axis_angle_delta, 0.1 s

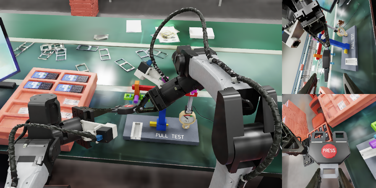R 267 8 226, -9 78 -62, 83 -28 -48, 30. L 204 94 237, 68 -68 -27, -47 -12 -88, 46. Camera -262 -45 730, 76 8 -64, 10 -99 0

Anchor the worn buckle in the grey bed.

right position: -0.2 -0.1 -0.5; rotation: 0.22 -0.72 0.65 6.1; gripper: 0.0
left position: 1.2 0.0 0.3; rotation: 0.24 -0.69 0.68 3.4; gripper: 4.7
